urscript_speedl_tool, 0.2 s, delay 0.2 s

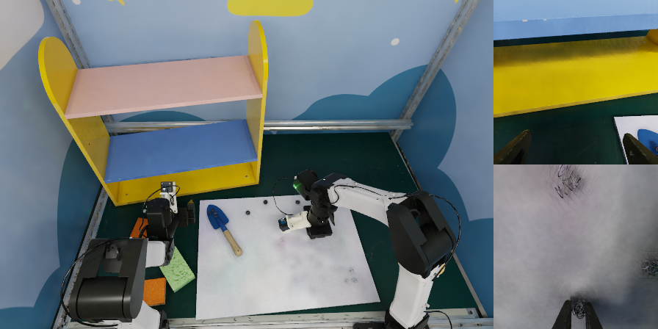R 223 851 421, 2 100 -3, -9 3 100, 12. L -214 808 504, 1 46 89, 100 -3 0, 92. Camera 875, 1 77 64, 100 -2 0

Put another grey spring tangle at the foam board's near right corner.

speedl(in_tool([-0.108, -0.205, -0.012, 0.02, -0.01, 0.00]), a=5) # right
rq_move(235) # right
speedl(in_tool([0.000, 0.000, 0.000, 0.00, 0.00, 0.00]), a=5) # left
rq_move(0) # left
